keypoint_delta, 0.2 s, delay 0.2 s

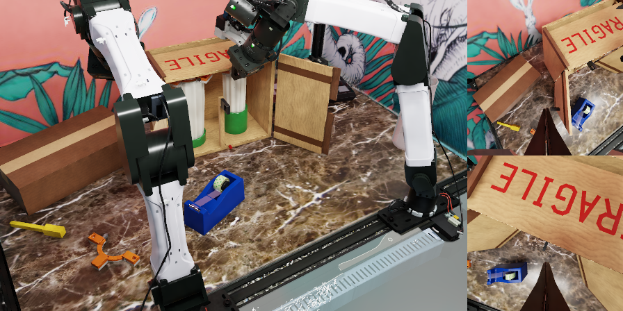R 6 546 989, -42 83 36, 69 2 73, 0. L -217 482 874, 1 78 63, 100 1 -4, 0. Camera 797, 0 62 78, 100 0 0

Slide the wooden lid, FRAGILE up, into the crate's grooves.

R472509519507502508508500507 L501506499502505493502506493
